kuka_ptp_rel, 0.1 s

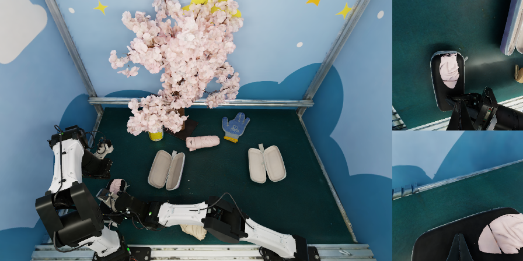R joints 82 153 120 10 9 3, 182 387 53, 35 85 -40, 92 -39 0, 0. L joints 25 89 77 -79 12 32, 252 379 147, 6 -22 -97, -12 -97 21, 0. Camera -122 67 891, 63 -3 -78, -1 -100 3

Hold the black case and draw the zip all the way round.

L: PTP_REL {A1 -3.45, A2 -0.37, A3 -2.90, A4 1.97, A5 -2.73, A6 -3.34}
